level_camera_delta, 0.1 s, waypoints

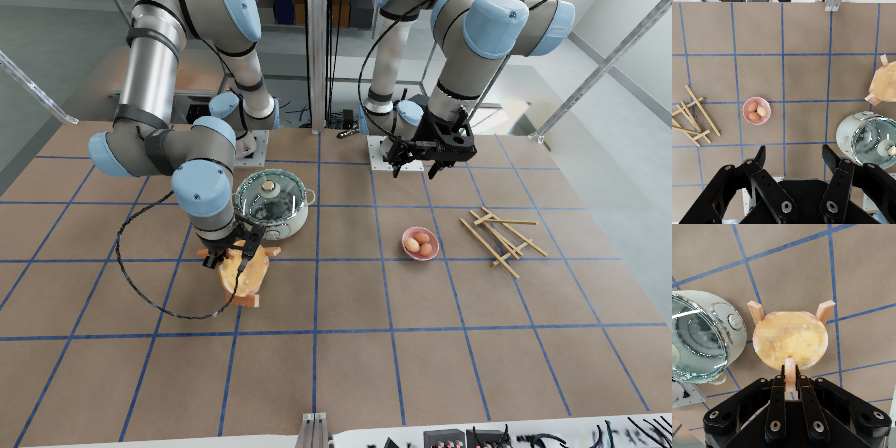R -258 588 246, -23 97 6, -23 0 -97, 16. L 213 429 393, -4 100 -2, -100 -4 -2, 88. Camera 807, 5 86 50, 100 -6 0

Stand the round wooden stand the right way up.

R438527515491500463484
